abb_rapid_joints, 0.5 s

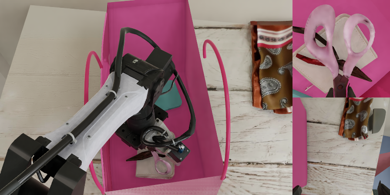R joints -13 78 99 -84 -6 -12, 281 -257 303, 47 4 -88, 10 -99 1, 92. L joints -34 112 88 -72 10 100, 284 42 74, -17 -9 -98, -77 64 7, 14. Camera 56 36 802, 42 1 -91, 2 -100 0
T_ROB_R: MoveAbsJ [-12.8,77.7,99.4,-84.3,-5.8,-12.2], vmax, fine, tool0;
T_ROB_R: g_MoveTo 91.8;
T_ROB_L: MoveAbsJ [-34.3,112.3,88.0,-72.3,10.1,100.4], vmax, fine, tool0;
T_ROB_L: g_MoveTo 14.3;

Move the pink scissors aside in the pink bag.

T_ROB_L: MoveAbsJ [-33.8,111.1,89.6,-72.8,10.9,100.1], vmax, fine, tool0;
T_ROB_L: g_MoveTo 8.7;
